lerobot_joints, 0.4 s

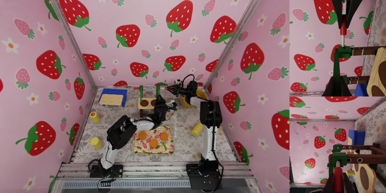R joints 2 134 92 41 -74 90, 543 -131 200, 26 97 0, 1 0 -100, 16. L joints -52 119 76 40 -51 90, 437 -46 223, 100 -2 -3, -3 3 -100, 12. Camera -116 63 893, 64 0 -77, -1 -100 0
{"right_j1.pos": 1.9, "right_j2.pos": 133.7, "right_j3.pos": 92.4, "right_j4.pos": 41.1, "right_j5.pos": -73.7, "right_j6.pos": 89.8, "right_grip.pos": 17, "left_j1.pos": -52.0, "left_j2.pos": 119.0, "left_j3.pos": 75.7, "left_j4.pos": 40.2, "left_j5.pos": -50.9, "left_j6.pos": 89.8, "left_grip.pos": 13}

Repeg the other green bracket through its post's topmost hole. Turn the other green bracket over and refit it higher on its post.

{"right_j1.pos": 1.9, "right_j2.pos": 133.9, "right_j3.pos": 92.3, "right_j4.pos": 40.4, "right_j5.pos": -73.7, "right_j6.pos": 89.4, "right_grip.pos": 0, "left_j1.pos": -52.0, "left_j2.pos": 119.0, "left_j3.pos": 75.7, "left_j4.pos": 40.2, "left_j5.pos": -50.9, "left_j6.pos": 89.8, "left_grip.pos": 0}
